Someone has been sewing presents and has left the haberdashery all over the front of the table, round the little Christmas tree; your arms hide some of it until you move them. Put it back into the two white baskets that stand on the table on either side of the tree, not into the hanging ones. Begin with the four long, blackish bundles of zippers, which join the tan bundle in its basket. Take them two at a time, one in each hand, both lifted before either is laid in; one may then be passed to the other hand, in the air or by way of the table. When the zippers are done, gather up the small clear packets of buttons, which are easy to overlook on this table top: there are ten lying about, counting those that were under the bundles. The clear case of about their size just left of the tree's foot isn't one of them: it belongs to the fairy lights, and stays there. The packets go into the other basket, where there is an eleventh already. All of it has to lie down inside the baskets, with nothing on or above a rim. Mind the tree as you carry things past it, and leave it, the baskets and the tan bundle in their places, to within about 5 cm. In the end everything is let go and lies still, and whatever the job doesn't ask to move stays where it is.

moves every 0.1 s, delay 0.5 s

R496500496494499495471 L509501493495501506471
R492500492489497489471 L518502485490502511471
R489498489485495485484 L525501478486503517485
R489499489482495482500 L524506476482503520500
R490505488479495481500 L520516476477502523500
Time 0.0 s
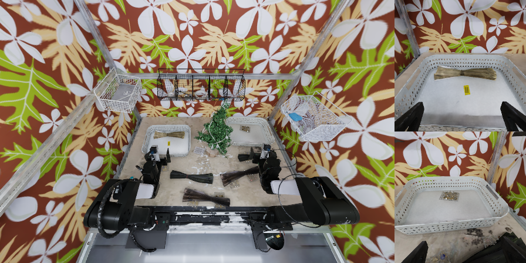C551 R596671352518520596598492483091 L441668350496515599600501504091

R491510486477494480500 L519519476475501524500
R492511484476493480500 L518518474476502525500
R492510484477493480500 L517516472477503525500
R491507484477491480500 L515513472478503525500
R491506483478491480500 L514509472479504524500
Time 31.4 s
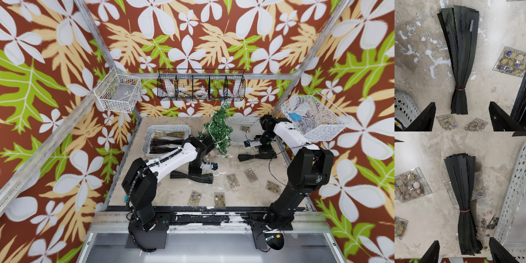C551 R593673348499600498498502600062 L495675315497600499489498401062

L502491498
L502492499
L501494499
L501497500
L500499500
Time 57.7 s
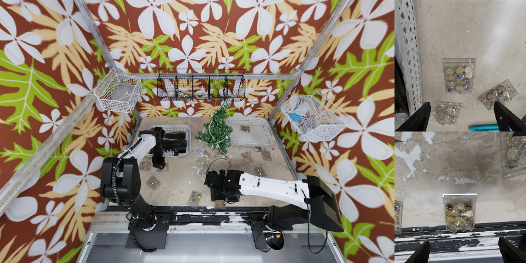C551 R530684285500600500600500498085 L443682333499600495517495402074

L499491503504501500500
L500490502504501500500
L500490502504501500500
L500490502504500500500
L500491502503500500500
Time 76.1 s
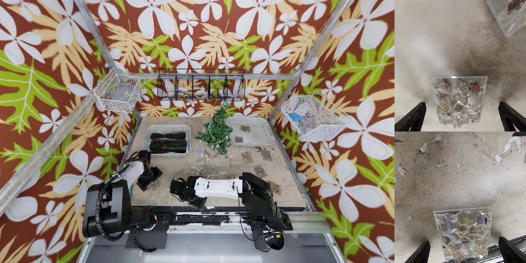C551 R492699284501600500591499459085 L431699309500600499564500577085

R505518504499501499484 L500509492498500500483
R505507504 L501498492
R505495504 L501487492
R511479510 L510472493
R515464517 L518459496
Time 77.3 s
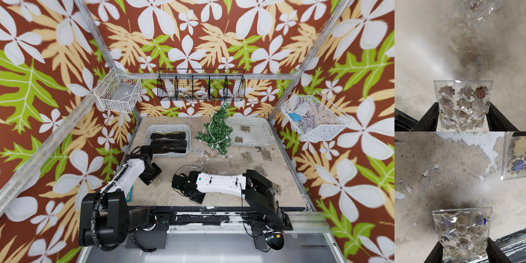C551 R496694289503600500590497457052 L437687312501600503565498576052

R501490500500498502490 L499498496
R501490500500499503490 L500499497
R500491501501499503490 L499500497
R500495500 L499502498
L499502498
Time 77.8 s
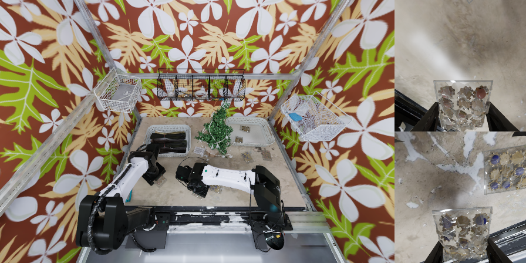C551 R500688294503600499590497456052 L442684309501600499564501577052

R501505499 L499502498
R501505499 L499502498
R501505499 L500502498
R501504500
R500504500
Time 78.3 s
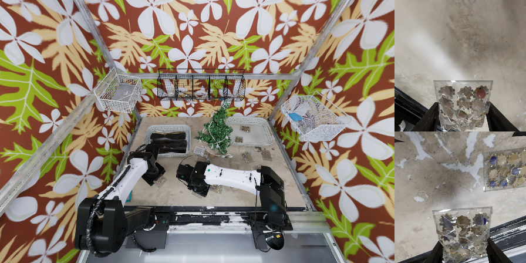C551 R500684294500600501591500458052 L442683309500600500562500578052

R499503500
R499502500
R499502500
hold
hold
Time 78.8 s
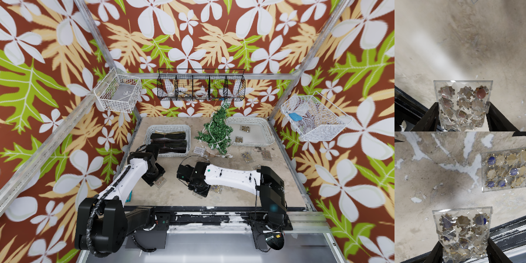C551 R500684294501600500591499458052 L441684308500600499562501578052

hold
hold
hold
hold
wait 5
R514497501 L514501501
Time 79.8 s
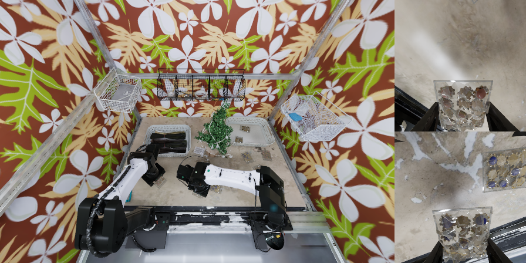C551 R500685294501600500591499458052 L441684308500600499562501578052

R529495502500501500490 L529503501
R538493501500502500490 L535504501
R541484505501502503490 L537505502499497500490
R539480507502501505490 L537506503499494500490
R539482505501500505490 L538505504499494500490
R540485507501500504490 L540503508501493499490
R540486509501499503490 L542501510502493499490
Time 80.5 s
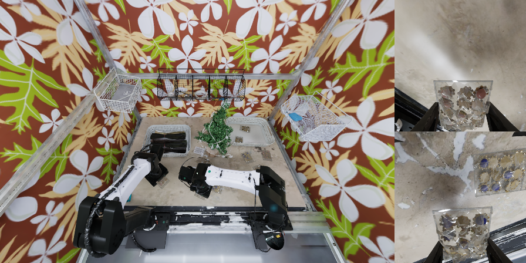C551 R505688293505600499590495457052 L447684308500600500566500575052

R539486509501498503490 L542501510502494499490
R539485512501497502490 L543503509501494499490
R541485513501496501490 L543504509501494499490
R541486513500495501490 L542505508501494499490
R542487514500494500490 L539510508501494499490
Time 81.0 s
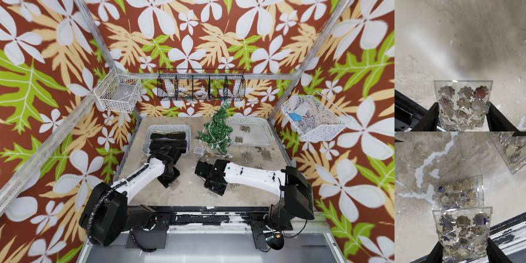C551 R522683295503600499588497453052 L462687306499600497567503574052

R542487516500493500490 L537514508501494499490
R539488516499492500490 L534517507501495500490
R533490512499492500490 L527516507501496499490
R526492507499492500490 L520514508501496499490
R526490510500492501490 L512515508501496499490
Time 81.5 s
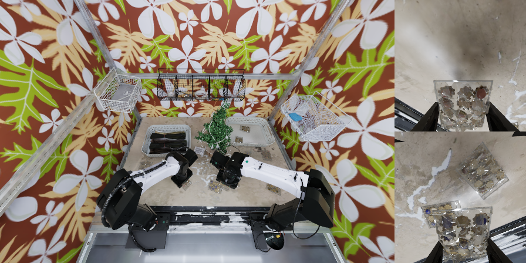C551 R537679302500600500588500452052 L479689307499600498566502575052

R530489516501493501490 L509518507
R532488523501493501490 L506514505501498500519
R530488528502492501490 L503510503500499500519
R525489532502491501490 L500507500499499501514
R523494534501491501490 L498506499
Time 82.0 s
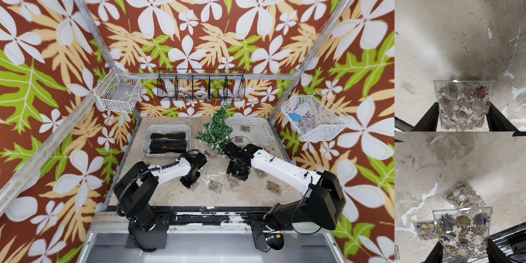C551 R550677310501600499590498455052 L489696307499600498564502577052

R518499536500492500490 L492494500499501502500
R515500539500492500490 L487483501500502502500
R511500539501492501490 L484474501500504502500
R509500541501493501490 L473471506503507502500
R507500541501493501490 L464474511504511502500
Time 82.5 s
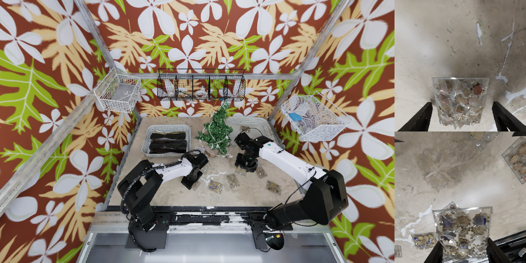C551 R562674321500600499591499458052 L491698309501600500563499577070

R505500541501493501490 L459480513505513502500
R507500540501493500490 L454488509503515504521
R510500539500494500490 L453493507503517504521
R511499538500494500490 L456495508503518504512
R513498538500494500490 L456495510504519503500
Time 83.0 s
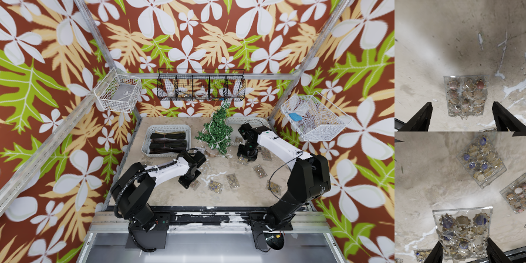C551 R568676337500600498593499463052 L487692310501600502566498575070

R514497536499494500490 L457494512504520503500
R514497535499493500490 L459495512505519503500
R513497535501493500490 L460495513505520503500
R512498534503493500490 L460495514506520503500
R511498533504493500490 L461495515506520502500
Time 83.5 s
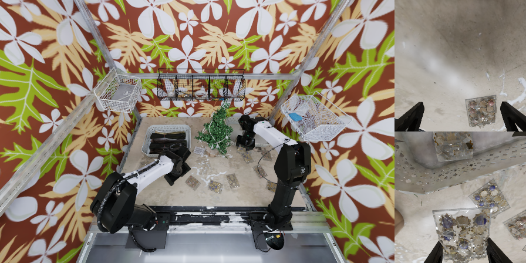C551 R570678356500600500595500468052 L470688315500600507575495566090

R510502535507493500490 L461495515506520502500
R509508537510494500490 L461494515506521502500
R509511536511494500490 L464495515506521502500
R506520534510495500490 L464494515507521502500
R503527533508496500490 L464494517507522502500
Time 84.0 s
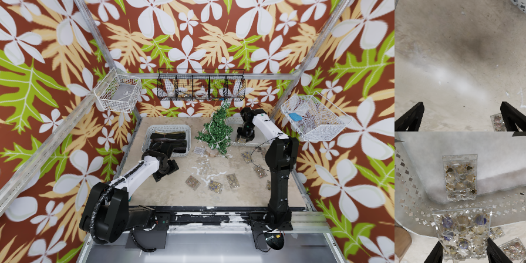C551 R574678373499600504597502474052 L452687319498599512585495552090

R502530529507497500490 L465494517507521501500
R501527522504497500490 L472494517507519501500
R501520516503498500490 L479493518507517501500
R502515512 L476492521507517501500
R502514510502499500490 L468490525508517502500
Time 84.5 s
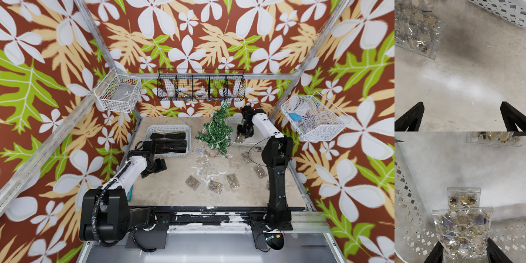C551 R577684384498599511598504480052 L435686322496599516593498536090

R502509509502499500519 L462490527509517502500
R502508507501499500519 L461490526510518503500
R502506506501500500515 L475491522508515502500
R502505505 L488491519507511501500
R504490501502499500516 L497492516506508500500
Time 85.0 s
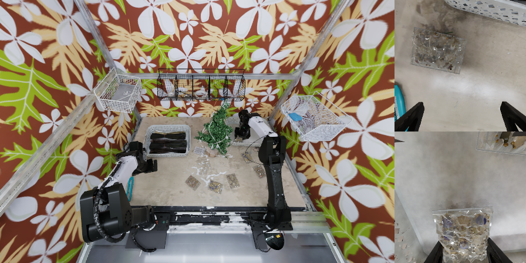C551 R577695388498599511598503482052 L423686324497598519598499520090

R506475498503498500516 L499492514506505499500
R507462494504497500509 L499493514506504499500
R510453483501495499500 L499493514506503499500
R511445473498493499500 L498493512505502499500
R509447471497492499500 L498496508503501499500
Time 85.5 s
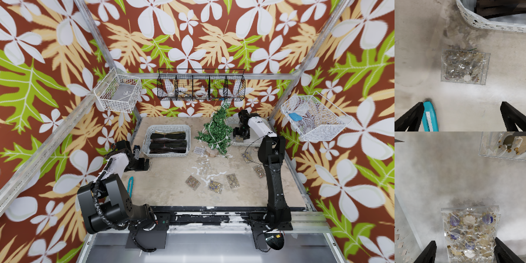C551 R577696389498599511598504483073 L411686327497597522600501508090

R505456463494490499500 L499498504
R501464457492489499500
R498468452491488499500
R493470450494487499500
R489472451497486500500
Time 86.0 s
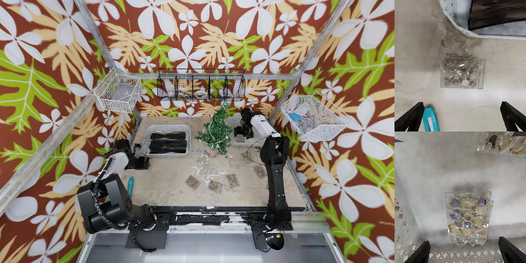C551 R579688385499600510599503487085 L412684331499596527600501503090

R485473453499486500500
R481475458503485501500
R481480459504485501500
R482483460504486501500
R484484461505486501500
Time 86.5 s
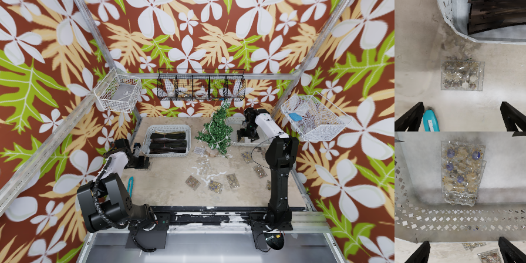C551 R580681370500600498600500498085 L412684331499596528600500503090

R486486461506486501500
R488487460506486502500
R489488460505486502500
R489489460505486502500
R489491460504486501500
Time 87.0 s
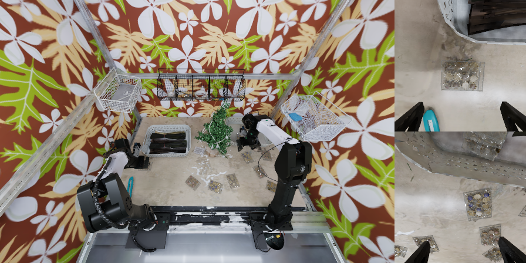C551 R574676351501600493599500515085 L411684331499596528600500503090

R489493458504486501500
R490494457504486501500
R491496457504487502500
R489498458504487502500
R487500458503487502500
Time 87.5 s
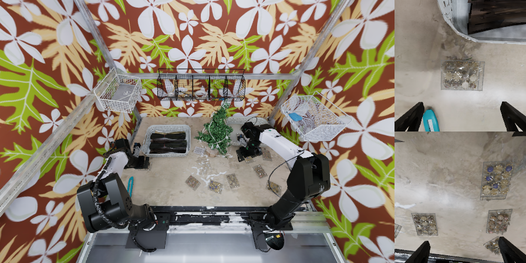C551 R570674333501600495595501531085 L412684331499596527600500503090

R486502459503487501500
R481507463502487501500
R477510467502488501500
R475513471502489502500
R469513482503491502500
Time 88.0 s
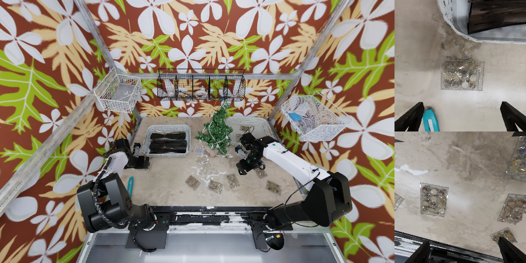C551 R567674316501600496588501547085 L412684331499596527600500503090

R463511492504493503500
R460510499503494503500
R458509506502496502500
R455503514503497503500
R453499518504498504500
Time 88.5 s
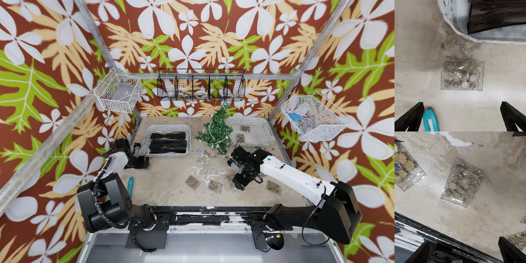C551 R558679301503600495577501564085 L412684331499596527600500503090

R453498517504498504500
R454497513503499503500
R455497511502499502500
R456496508
R456495505502499501500
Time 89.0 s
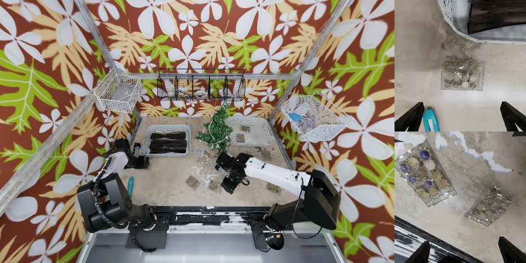C551 R543684301504600496569501572085 L412684331499596527600500503090

R458495501
R459495498
R460495497500500499500
R462496497
R476496496
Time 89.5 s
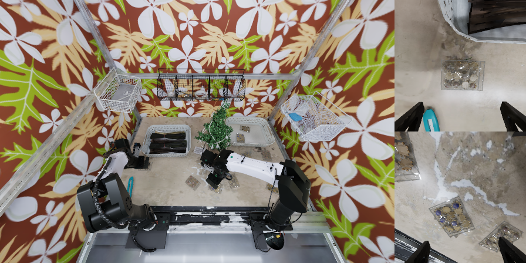C551 R524685308500600498567501575085 L412684331499596527600500503090

R482496494
R485495494
R481495496500500499500
R482496495
R488497494
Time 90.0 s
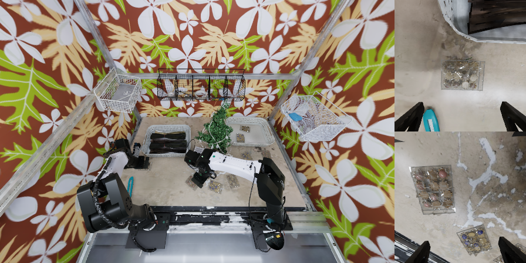C551 R505685309499600500565501576085 L412684331499596527600500503090

R491496495
R492496495
R492496496
R495496495
R495497495
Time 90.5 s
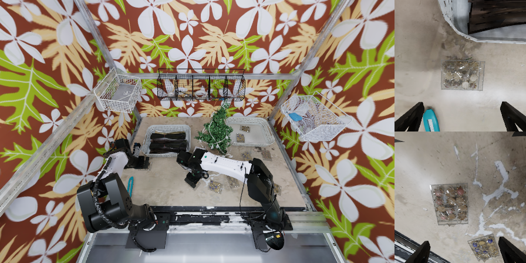C551 R497685309499600499564501577085 L412684331499596527600500503090

R495497495
R494497496
R496497496
R499497495
R500497496
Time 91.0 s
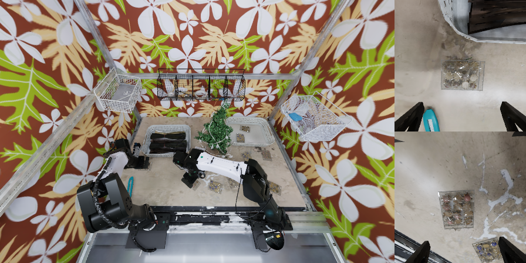C551 R493685309499600499564501576085 L412684331499596527600500503090

R500497496
R500497496
R500497497
R500497498
R500497500
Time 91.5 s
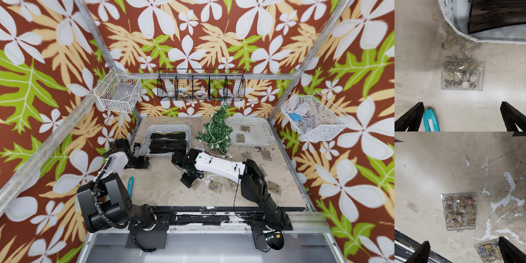C551 R492685308500600499565501576085 L412684331499596527600500503090

R500498501
hold
hold
hold
R499510499 L500511504
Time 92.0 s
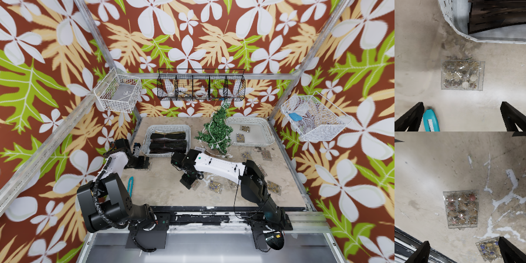C551 R492685307501600499565500576085 L412684331499596527600500503090

R499521498500498500500 L500521508500501500500
R500532497 L500529510
R500539497 L501533510
R498537499 L501531508
R496534500 L502527508
R497528501 L503520506
R498524500 L503516504
